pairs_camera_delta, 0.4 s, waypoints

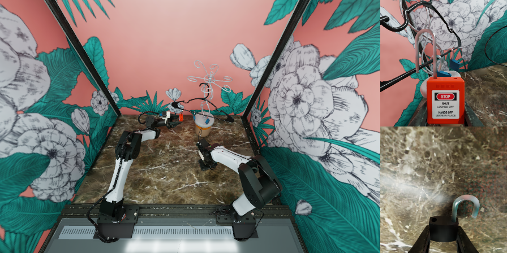R 100 263 780, -4 60 80, 95 -23 22, 29. L -70 -47 828, 98 -14 -10, 10 92 -38, 39. Camera 799, 1 -64 -77

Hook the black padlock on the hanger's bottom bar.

R: position x=+16 y=-65 z=-13 rotation rx=+17.8 ry=-10.0 rz=+3.0 grip=-29 | L: position x=+0 y=+0 z=+0 rotation rx=+0.1 ry=+0.0 rz=+0.0 grip=-39
